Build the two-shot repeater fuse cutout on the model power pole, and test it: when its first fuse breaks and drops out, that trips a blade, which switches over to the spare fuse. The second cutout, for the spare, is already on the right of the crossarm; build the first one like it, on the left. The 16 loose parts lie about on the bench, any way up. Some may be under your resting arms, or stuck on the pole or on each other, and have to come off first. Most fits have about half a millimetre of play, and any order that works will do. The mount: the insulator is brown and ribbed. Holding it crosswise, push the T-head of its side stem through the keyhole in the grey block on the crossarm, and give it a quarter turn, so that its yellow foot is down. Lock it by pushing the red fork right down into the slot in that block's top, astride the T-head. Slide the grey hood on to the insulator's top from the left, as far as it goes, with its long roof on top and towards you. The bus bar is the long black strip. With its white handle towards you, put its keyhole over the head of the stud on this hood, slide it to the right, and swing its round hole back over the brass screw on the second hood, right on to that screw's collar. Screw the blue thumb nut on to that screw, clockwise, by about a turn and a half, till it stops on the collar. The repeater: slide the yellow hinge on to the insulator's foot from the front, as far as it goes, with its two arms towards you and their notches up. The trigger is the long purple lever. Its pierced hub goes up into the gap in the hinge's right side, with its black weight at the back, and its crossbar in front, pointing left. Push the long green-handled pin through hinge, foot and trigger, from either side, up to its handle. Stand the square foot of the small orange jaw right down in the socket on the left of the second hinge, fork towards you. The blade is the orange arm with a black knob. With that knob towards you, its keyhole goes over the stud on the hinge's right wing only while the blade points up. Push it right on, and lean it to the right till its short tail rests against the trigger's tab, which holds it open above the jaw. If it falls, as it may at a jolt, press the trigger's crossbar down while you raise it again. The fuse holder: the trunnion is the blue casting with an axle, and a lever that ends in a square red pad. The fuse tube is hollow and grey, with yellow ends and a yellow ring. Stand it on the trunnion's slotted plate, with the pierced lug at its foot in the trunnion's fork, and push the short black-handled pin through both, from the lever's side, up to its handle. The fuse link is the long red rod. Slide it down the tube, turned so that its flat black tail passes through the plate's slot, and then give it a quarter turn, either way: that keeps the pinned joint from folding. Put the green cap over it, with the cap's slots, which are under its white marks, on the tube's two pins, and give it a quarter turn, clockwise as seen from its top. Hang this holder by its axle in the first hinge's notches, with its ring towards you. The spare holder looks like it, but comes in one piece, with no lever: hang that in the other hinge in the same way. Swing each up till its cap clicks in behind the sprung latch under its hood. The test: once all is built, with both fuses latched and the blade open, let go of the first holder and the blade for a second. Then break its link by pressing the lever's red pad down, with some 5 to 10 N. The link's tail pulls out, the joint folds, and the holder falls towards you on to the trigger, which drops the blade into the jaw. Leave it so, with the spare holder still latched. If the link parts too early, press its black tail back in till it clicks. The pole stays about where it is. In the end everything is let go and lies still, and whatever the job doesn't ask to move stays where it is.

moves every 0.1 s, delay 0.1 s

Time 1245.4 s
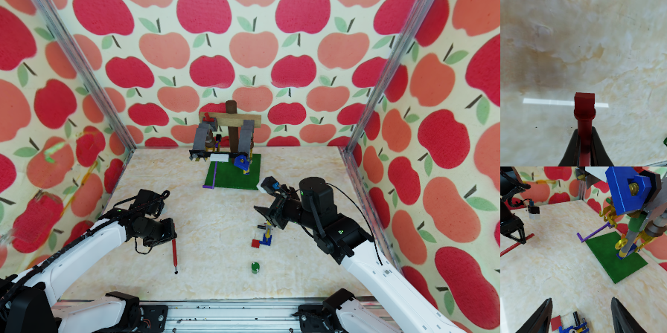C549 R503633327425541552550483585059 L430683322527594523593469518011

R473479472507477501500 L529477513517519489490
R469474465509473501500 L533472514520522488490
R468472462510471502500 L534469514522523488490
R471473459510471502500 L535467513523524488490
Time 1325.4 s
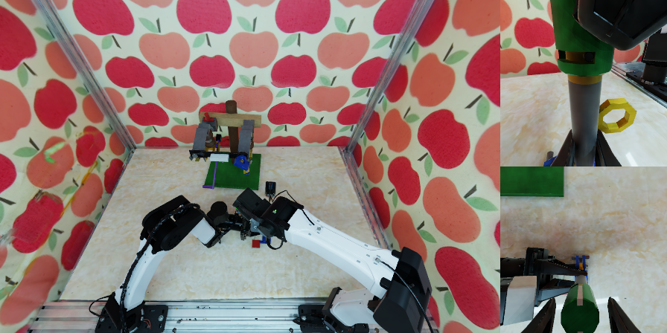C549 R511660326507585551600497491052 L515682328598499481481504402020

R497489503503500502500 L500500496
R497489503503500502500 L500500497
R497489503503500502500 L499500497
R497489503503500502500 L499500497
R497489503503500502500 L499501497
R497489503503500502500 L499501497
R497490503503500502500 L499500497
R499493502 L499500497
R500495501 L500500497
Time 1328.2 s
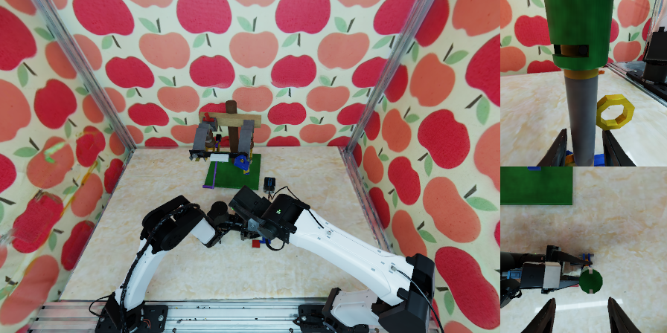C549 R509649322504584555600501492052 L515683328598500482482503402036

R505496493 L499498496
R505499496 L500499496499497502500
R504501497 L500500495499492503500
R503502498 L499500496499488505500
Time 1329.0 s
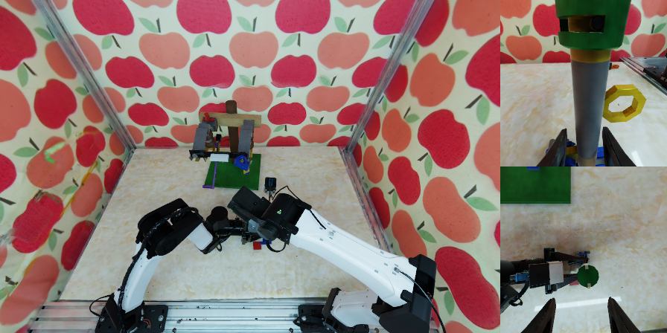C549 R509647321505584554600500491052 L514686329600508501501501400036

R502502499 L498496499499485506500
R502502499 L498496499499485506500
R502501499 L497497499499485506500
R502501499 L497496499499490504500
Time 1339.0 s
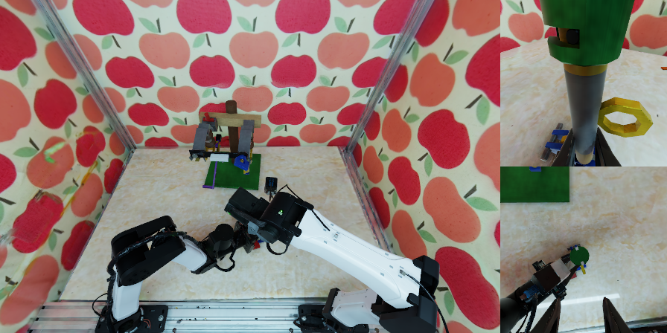C549 R509643318506584554600499490036 L509684332583525551552501415020

R473488516511501512500 L474467526518513497490
R465487524515501515500 L475465520523517500490
R470489521513501514500 L486465509521516499490
R469489523514501515500 L490465502523518501490
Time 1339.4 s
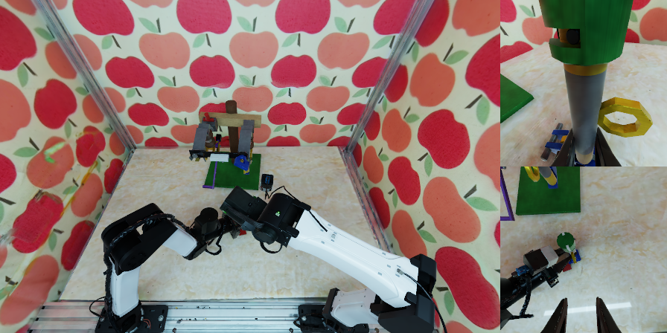C549 R502640322497578562599511490029 L495684345584524548547510412020

R467490524515502516500 L491466498525519503490
R463487527517502518500 L491468495527521506490
R461484528518502520500 L488470496527520507490
R462480528519503521500 L490472492527520508490
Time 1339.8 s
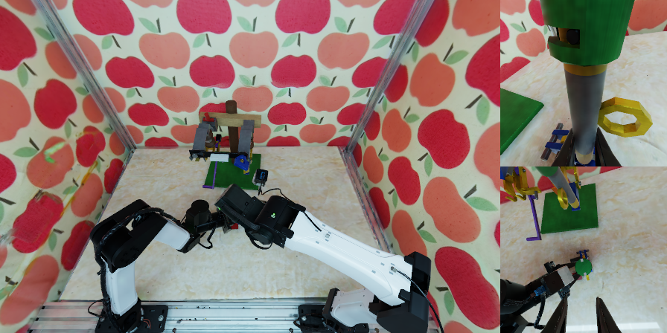C549 R494638329489569572596526491029 L491682345589525539532528409020

R464477527519503522500 L494474488527521508490
R465474525519503522500 L494472487528522506490
R467472524519504523500 L491471489528522505490
R475477517515503518500 L482462495529519500490
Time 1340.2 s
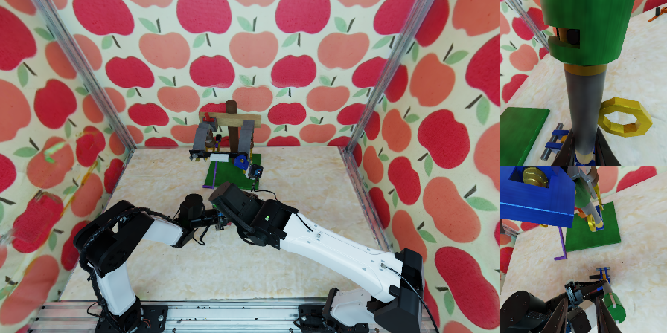C549 R486634335481556581591541493029 L487680343591528530515545412020

R484483510510501512500 L476453500529518496490
R490488505506500508500 L482455501524515494490
R493492502504500505500 L480455502520512491490
R495495501503500504500 L479455503517510489490
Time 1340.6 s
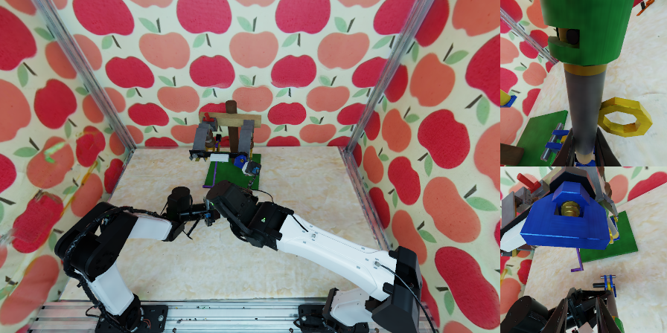C549 R483631338478546586586551495029 L479674345594524526506561421020

R495496500502499503500 L475451506517509487490
R495497500502499503500 L469447508517506486490
R495497499501499503500 L467447506516505485490
R495498499 L467449503514505485490
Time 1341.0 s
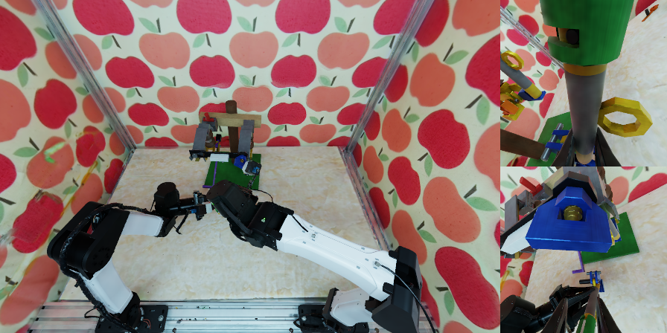C549 R482630339478545586585552495029 L468666350596512527513568428020

R496498499 L467454499512505488490
R496498499 L470463495510505491490
R496498499 L475472493508505493490
R496498499 L480477492507505495490
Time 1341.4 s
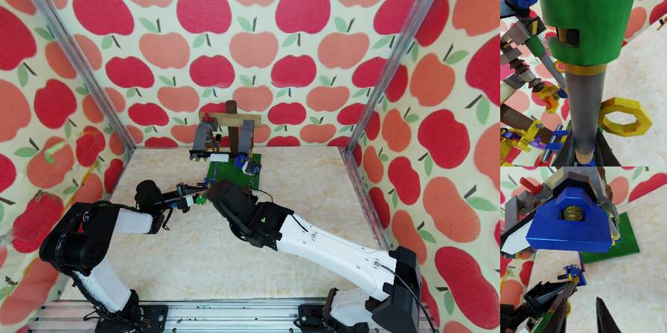C549 R482630339478545586585552495029 L457656352596499528520572434020

R496498499 L484481493505504496490
R496498499 L488487495503504497490
R496497499 L494492500502503498490
R497497499 L498496504
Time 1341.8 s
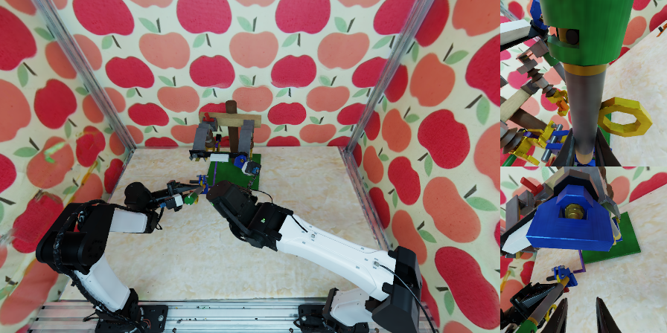C549 R482630339477545587585553495029 L454652351597495525521574436020

R498498500 L500495508
R498498500 L500492511
R498498500 L500491512
R499498499 L501493511
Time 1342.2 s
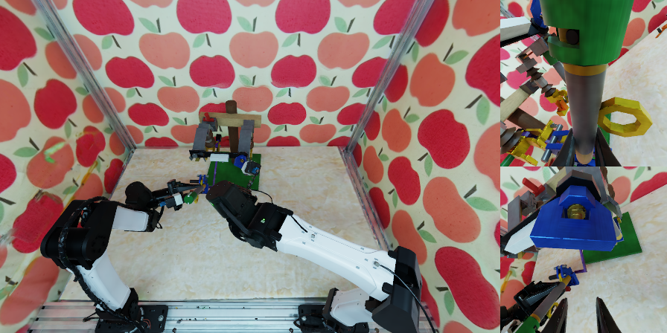C549 R482630339477544587585553496029 L454652353597494524520574436020

R499499499 L500495509
R499499499 L500495506
R499499499 L499495505
R499498499 L499495505
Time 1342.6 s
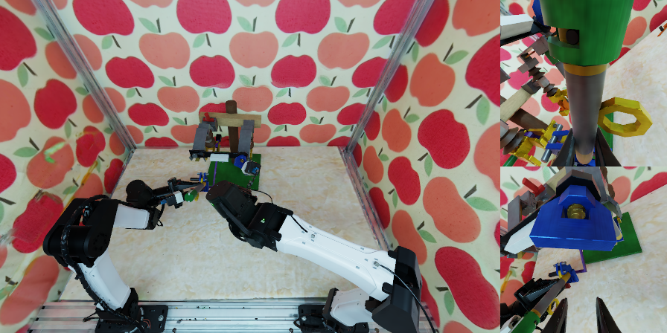C549 R482630339477544587585553496029 L454652354597494524520575437020

R499498499 L499495505
R499498499 L499495505
R499498499 L499495504
R499498499 L499495504
R499498500 L499496503
L499497503
L500497503
L500497503
L500497503
L499497503
L499497503
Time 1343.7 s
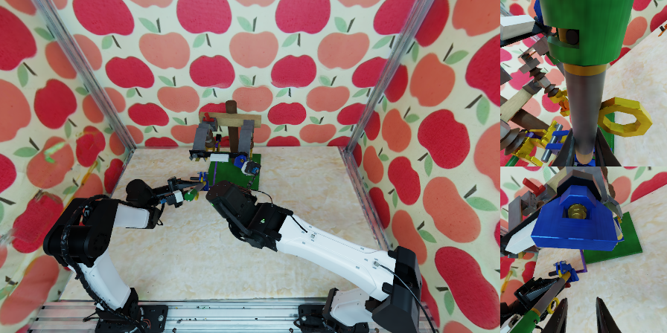C549 R482630339477544587585553496029 L454652355597494524520575437020

L499498502
L499498502
L500498501
L500498501
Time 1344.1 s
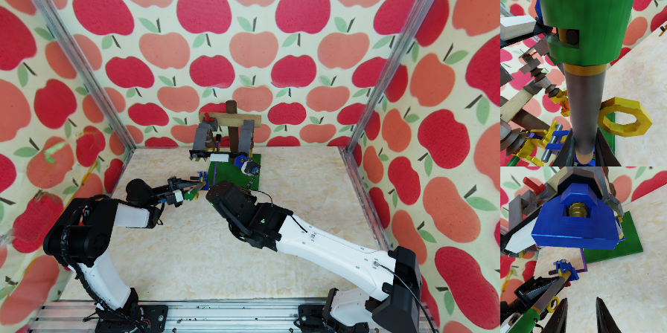C549 R481630339476544586584553496029 L454651355597494524520575437020

L500498501
L499499502
L499498502
L500499501
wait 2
R491510495505495499500 L499499506
R483521490510490497500 L499499512
R483524489510490496500 L499500512
R481525488513488495500 L501501512500500501490
R481520488517487497500 L503501512
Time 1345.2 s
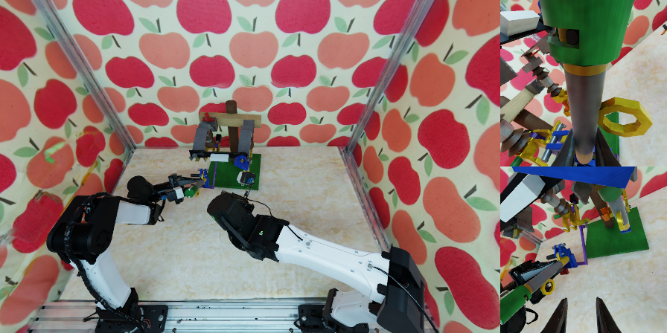C549 R477638335469540586586551508029 L454651358597494524520575437020

R483524492519486495500 L503500515
R485521497521486494500 L503501517
R486511510523487494500 L503503517501500501490
R485511518524487491500 L503502517
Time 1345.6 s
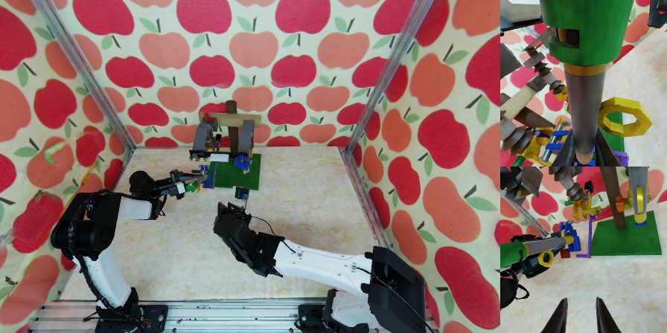C549 R475648332460530587587543525029 L454651362597494524520575437020

R487512529523489488500 L503501517
R491511536523491486500 L504501517
R494507540523492485500 L504501516502500501490
R496507541522492485500 L504501516
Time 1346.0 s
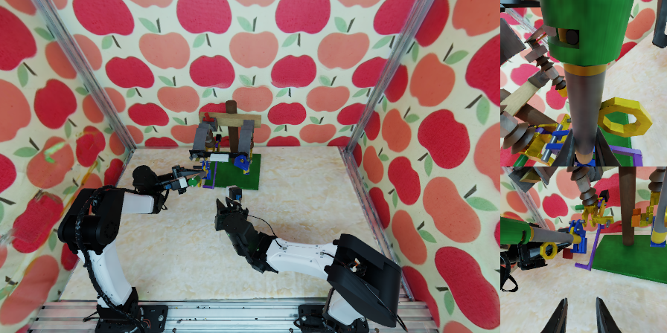C549 R473654341456517588588527539029 L454651368597495524520576437020

R496505529517493488500 L504501511
R498504527517494488500 L503501507
R498501525516495489500 L502501503
R500503528515496490500 L502500502
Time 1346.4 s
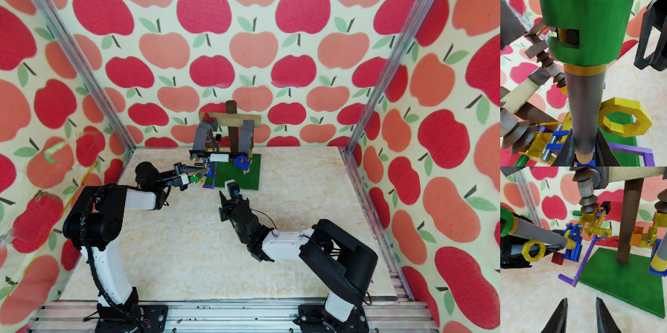C549 R474657352454509588589509545029 L455651371597495524519576438020

R500503522512497492500 L502499502
R499501517510497493500 L502499502
R498500513510497494500 L502499501
R500502514509498494500 L502499501
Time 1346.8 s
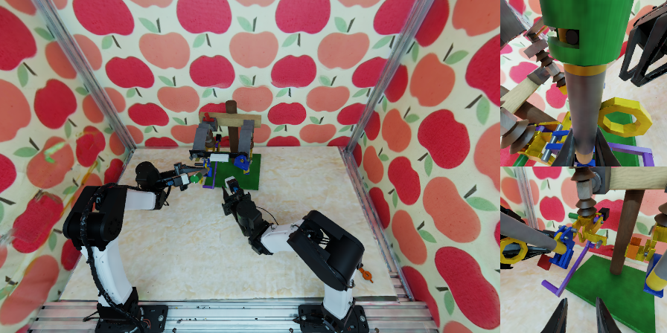C549 R475659359453504588588497547029 L455652371597495524519576437020

R501505513507498494500 L502499501
R501506512506498495500 L502499501
R500505511506498495500 L502499501
R500506511505499496500 L501499501
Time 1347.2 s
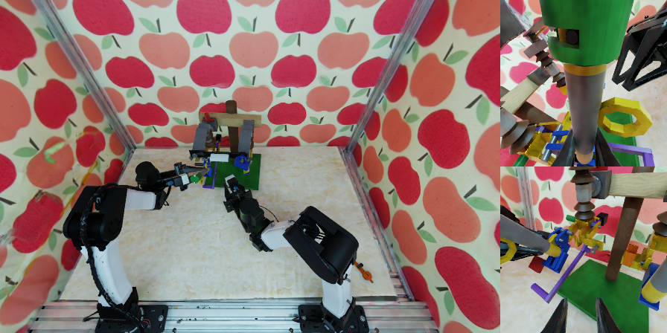C549 R476659362453500588588490547029 L455652371597495523519576438020

R501507510505499495500 L501499502
R500506508504499496500 L500499502
R500505506503499497500 L500499502
R499504504
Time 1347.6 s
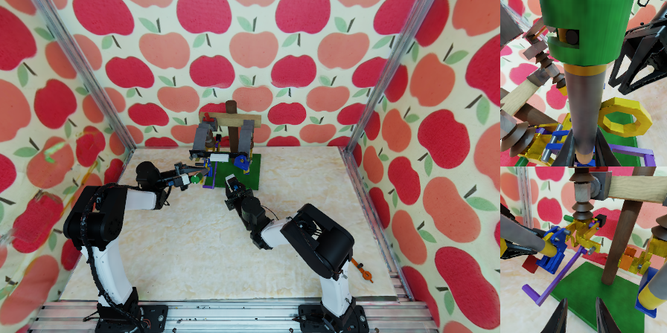C549 R477660364453498588587485546029 L455651371597495523518577438020

R498505503
R498506504
R499506504
R499507504
R499507504
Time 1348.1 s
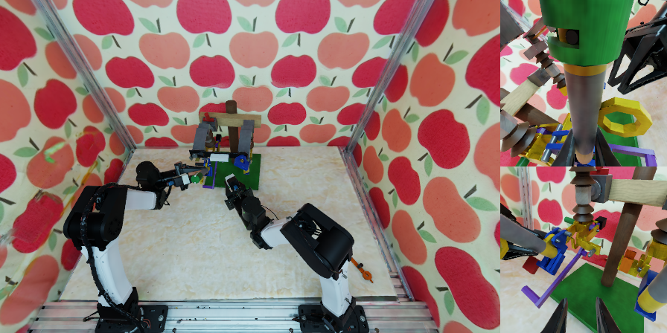C549 R477659364453498588587485547029 L455651371597495523519577439020

R499507504
R499507503
R499507503
R499508503
R499507503
R499507503
R499508503 L499499502
R499507503 L497499505499499501490
R499507503 L497499505
R499508503 L497500503
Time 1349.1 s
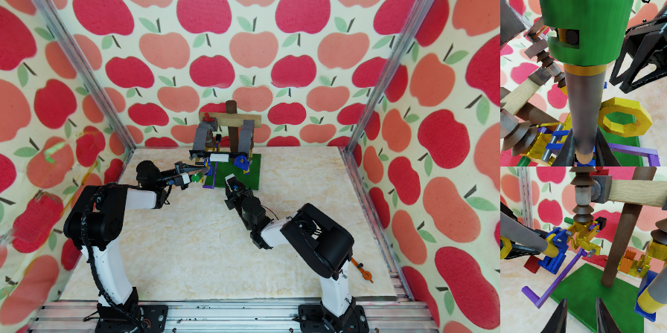C549 R477659364453497588587485547029 L455651373597496524519576438020

R499508503 L498499501
R499508503 L498498500
R499508503 L498497500
R499508503 L497497500
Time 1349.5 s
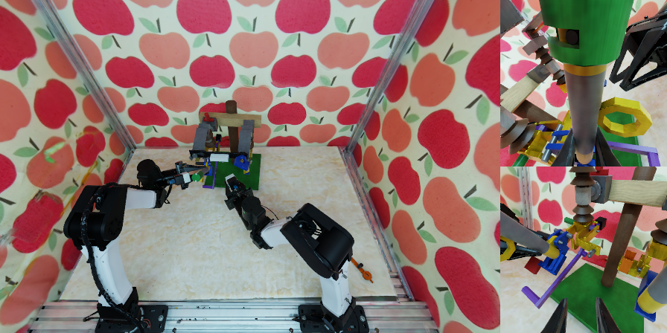C549 R477659365452497588587484547029 L455652373597496524519576437020

R499506503 L498496500
R500503502 L498496499
L498496499
L498496499
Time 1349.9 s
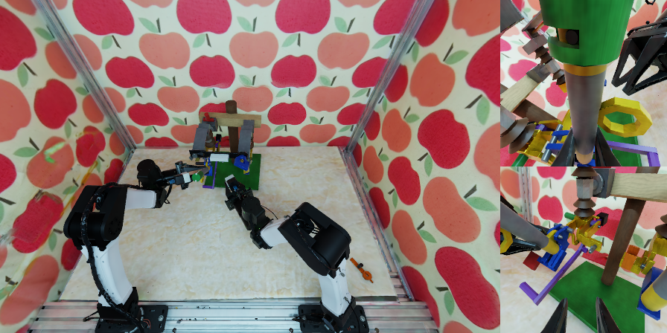C549 R477661365452498588587483547029 L455652373597496525519575437020

L498496499
L498496499
L498496499
L499496499
L499496499
L500496499
L499496499
L499496500
L500496499
L500496499
L500496499
L500496499
L499496499
L500496499
L499496499
L499496499
L500496499
L500496499
L499496500
L499496500
L499496500501501501490
L499496500
L499496500
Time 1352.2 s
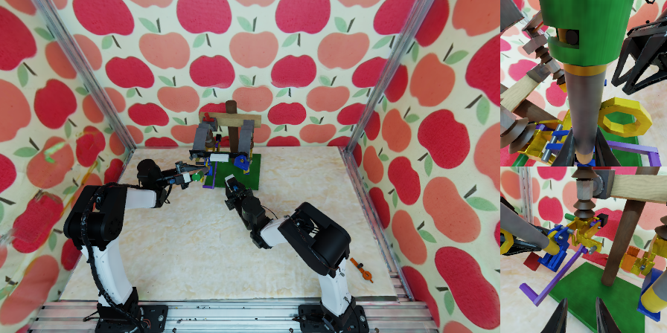C549 R477661365452498588587483547029 L455652373597497525518575437020

L499496499
L499495498
L499495498
L499495498
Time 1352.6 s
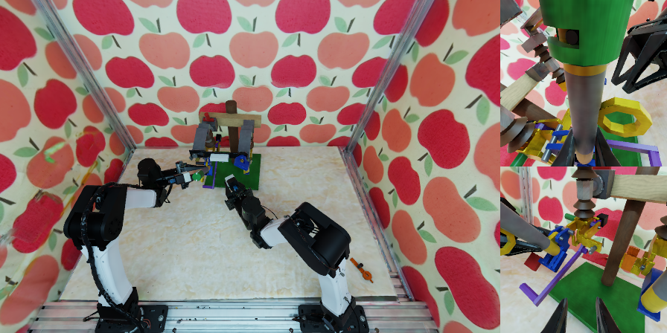C549 R477661365452498588587483547029 L455652374597497525518575437020

L499494498
L499494498
L499495498
L499494498
L499494498
L499494498
L499494498
L499494498
L499494498
L499495498
L499495499
L500497499
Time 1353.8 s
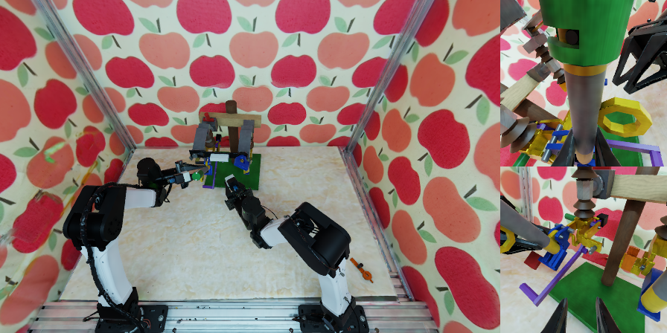C549 R477661365452498588587483547029 L455651374597497524518576437020

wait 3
L502499499
L503499499
L503500500
L503500501
L502500502
L502500503
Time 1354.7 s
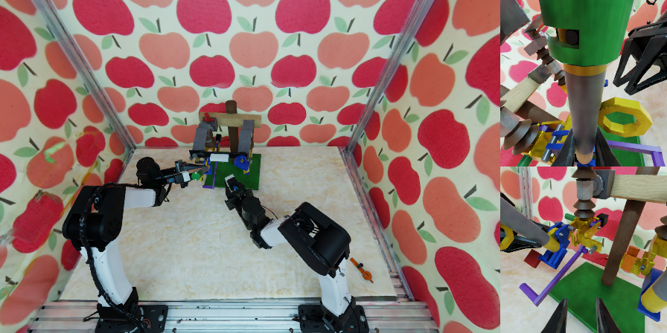C549 R477661365452498588587483547029 L455651374597497524518576438020

L502501504
L503502505
L503502505
L502503505
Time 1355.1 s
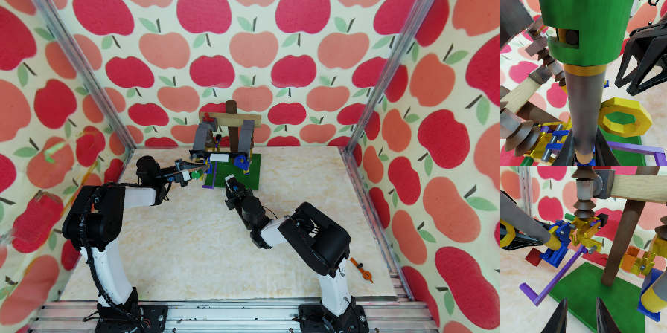C549 R477661365452498588587483547029 L455649374597497523517577439020

L501506503
L501507503
L502508503
L502508503
L502508503
L502508503
L502507503
L501507503
L501507503
L501508503
L501508503
L501508504
L501508506
L500508508
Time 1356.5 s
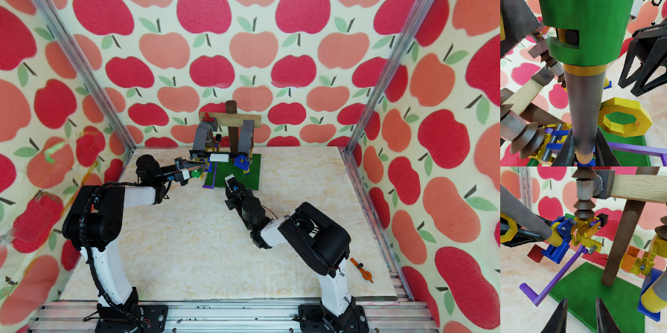C549 R477661365452498588587483547029 L455648375597496523517578439020

L498509509
L498510507497500500490
L498511505497500500490
L500510502497500500490
